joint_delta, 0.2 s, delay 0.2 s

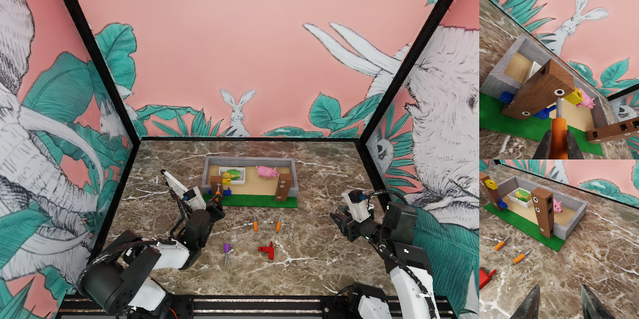R joints -13 40 35 -34 -38 -27, 245 -258 192, 73 45 -51, 52 -85 0, 42. L joints -38 84 16 55 -19 -51, 336 143 124, 94 -25 -22, -2 -70 71, 15. Camera -106 61 884, 64 0 -77, 1 -100 1

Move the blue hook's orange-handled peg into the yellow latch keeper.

L509514508508510507485
